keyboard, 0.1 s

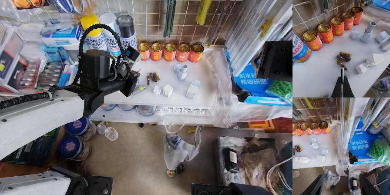R 270 267 223, 12 74 66, 99 -2 -16, 60. L -49 440 322, 57 53 63, 72 5 -69, 3. Camera 549, -3 89 46, 100 3 0

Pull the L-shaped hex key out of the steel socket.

R> d3 r6 s1 k1 L> a1 w1 x3
